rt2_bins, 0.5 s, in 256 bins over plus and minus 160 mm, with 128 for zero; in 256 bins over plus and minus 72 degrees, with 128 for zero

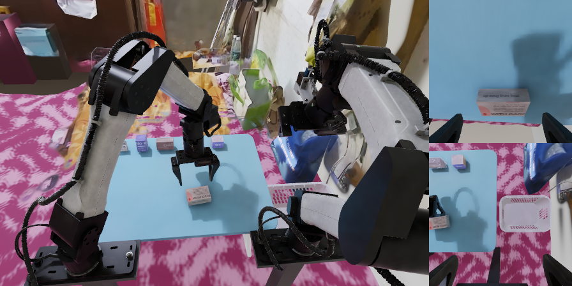R 193 -257 268, 44 0 -90, 0 -100 0, 92. L 247 -9 51, -29 -3 -96, 12 -99 -1, 87. Camera -255 11 649, 74 -10 -67, -10 -99 4

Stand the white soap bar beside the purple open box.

0 128 128 128 128 128 128 4 128 128 128 127 128 128 18
